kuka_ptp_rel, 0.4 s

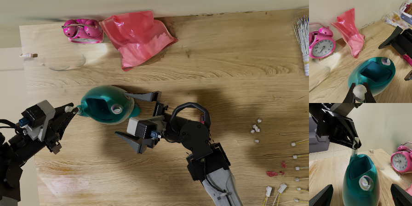R joints 27 130 74 42 -49 -10, 338 207 116, -1 99 -15, 100 1 0, 92. L joints 24 85 47 -26 59 45, 321 323 135, 70 -53 -47, -48 -84 23, 13. Camera 480 134 809, -14 2 -99, 24 -97 -5

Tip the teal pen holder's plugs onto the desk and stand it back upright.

R: GRIP(92.2)
L: PTP_REL {A1 0.00, A2 0.03, A3 0.03, A4 -0.05, A5 0.00, A6 0.01}
L: GRIP(0.0)
